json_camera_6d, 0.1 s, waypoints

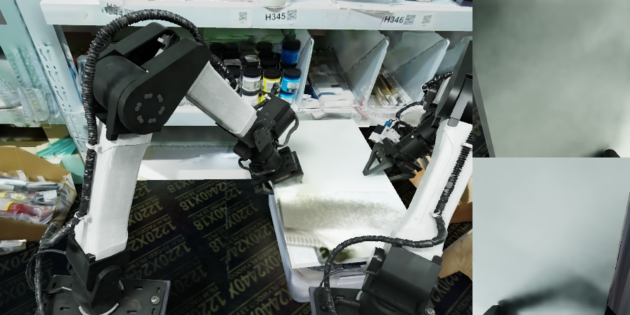R 353 45 777, -55 64 54, 83 35 44, 61. L 118 66 738, 47 55 69, 87 -41 -27, 69. Camera 844, 3 -73 -68
{"right": {"position": [0.353, 0.045, 0.777], "rotation": [-0.096, -0.688, 0.719, 0.828, 0.346, 0.442], "gripper": 0.061}, "left": {"position": [0.118, 0.066, 0.738], "rotation": [-0.133, -0.733, 0.667, 0.872, -0.406, -0.273], "gripper": 0.069}}

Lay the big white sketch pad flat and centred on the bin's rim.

{"right": {"position": [0.338, 0.040, 0.758], "rotation": [-0.091, -0.652, 0.753, 0.773, 0.430, 0.466], "gripper": 0.057}, "left": {"position": [0.145, 0.046, 0.734], "rotation": [-0.128, -0.753, 0.645, 0.841, -0.428, -0.332], "gripper": 0.065}}
